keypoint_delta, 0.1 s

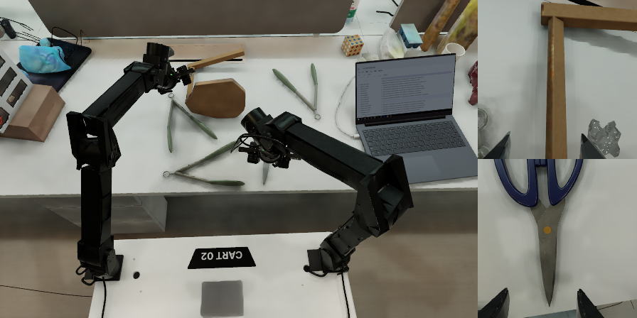R 83 763 414, 4 96 28, 99 1 -17, 48. L -204 756 718, 22 77 61, 93 -35 12, 47. Camera 847, 0 88 48, 100 0 0

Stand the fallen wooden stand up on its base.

R494500500507503493498501495 L504501504497502498506499499
